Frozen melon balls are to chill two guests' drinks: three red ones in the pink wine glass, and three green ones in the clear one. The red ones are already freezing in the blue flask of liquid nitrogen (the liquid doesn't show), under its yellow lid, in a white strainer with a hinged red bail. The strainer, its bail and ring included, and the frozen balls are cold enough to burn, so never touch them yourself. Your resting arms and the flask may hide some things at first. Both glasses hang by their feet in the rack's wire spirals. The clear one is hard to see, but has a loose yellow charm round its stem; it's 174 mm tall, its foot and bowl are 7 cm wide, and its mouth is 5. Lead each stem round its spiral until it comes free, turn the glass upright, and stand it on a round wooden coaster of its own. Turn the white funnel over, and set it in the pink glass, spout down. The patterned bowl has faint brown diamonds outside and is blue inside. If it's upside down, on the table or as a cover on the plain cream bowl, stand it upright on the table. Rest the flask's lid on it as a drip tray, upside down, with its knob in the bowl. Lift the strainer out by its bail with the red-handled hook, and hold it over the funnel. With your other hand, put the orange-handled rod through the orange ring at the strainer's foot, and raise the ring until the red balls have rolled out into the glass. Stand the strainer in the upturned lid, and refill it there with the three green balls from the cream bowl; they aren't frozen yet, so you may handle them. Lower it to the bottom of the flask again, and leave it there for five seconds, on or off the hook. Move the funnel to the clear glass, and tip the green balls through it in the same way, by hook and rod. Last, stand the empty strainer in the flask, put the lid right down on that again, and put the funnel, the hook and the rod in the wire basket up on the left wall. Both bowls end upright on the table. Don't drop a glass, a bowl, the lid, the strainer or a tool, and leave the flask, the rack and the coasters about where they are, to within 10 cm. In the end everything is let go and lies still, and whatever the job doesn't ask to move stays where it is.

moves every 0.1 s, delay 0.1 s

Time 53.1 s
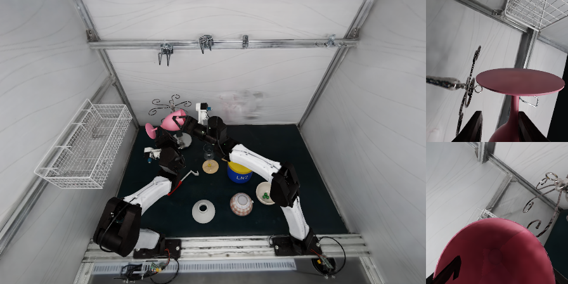C550 R465629393413490548520582553080 L449640387456481588475409468039

R509510506500501496500 L519507458494501509506
R519520513500502492500 L520513463487502516506
R533536522500503485500 L520516473482505524510
R544542526501503482500 L522520483479508529507
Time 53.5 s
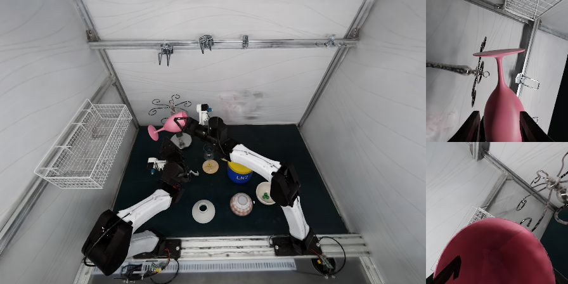C550 R468637397413498549527581552080 L457643375463483591483404476047

R550537524502503480500 L522526492476509533508
R549531519504502480500 L525530497475511534505
R546529516504501480500 L528530501476513535506
R544532515504500479500 L529527504477514534500
